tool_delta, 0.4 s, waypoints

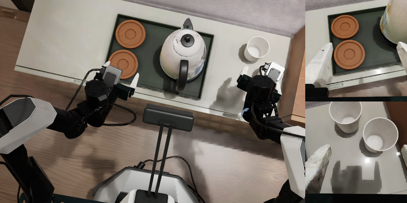R 341 1158 263, 34 64 69, 89 1 -46, 99. L -92 1107 268, 34 50 80, 92 1 -39, 89. Camera 1596, 0 99 16, 100 0 0

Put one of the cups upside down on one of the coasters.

R489531520494500504502 L500500500500500500501
